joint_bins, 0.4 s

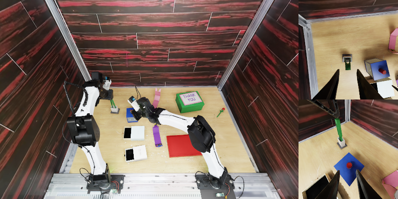R joints 49 125 98 -7 0 -1, 399 165 136, 54 63 -56, 76 -65 1, 40. L joints 6 112 107 -57 8 12, 480 332 185, 47 -9 -88, -14 -99 2, 43. Camera -123 50 883, 64 1 -77, 0 -100 -1

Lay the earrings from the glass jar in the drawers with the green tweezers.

128 128 128 128 128 128 109 128 128 128 128 128 128 117
